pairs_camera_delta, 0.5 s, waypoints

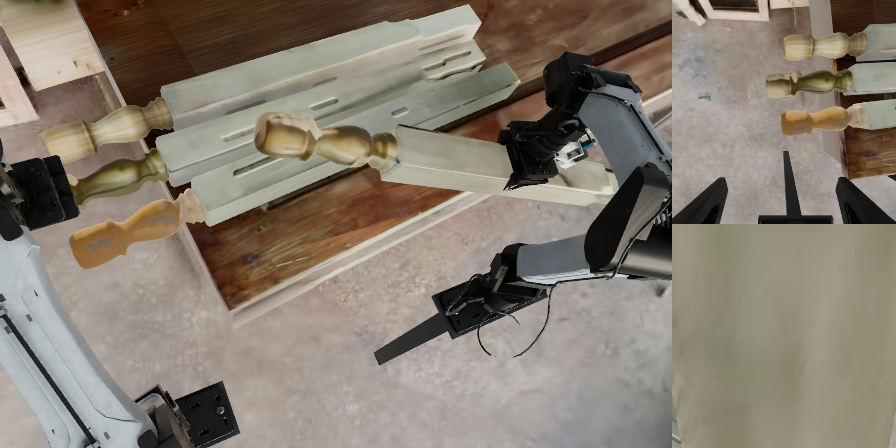R 303 -93 964, -30 38 87, 16 92 -35, 56. L -350 -24 590, -33 -6 94, 90 -32 29, 79. Camera 896, 18 -37 -91

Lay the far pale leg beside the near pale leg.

R: position x=-94 y=-21 z=-74 rotation rx=+8.8 ry=+8.9 rz=-16.9 grip=-40 | L: position x=-1 y=+1 z=+0 rotation rx=+0.1 ry=+0.2 rz=+0.7 grip=-1
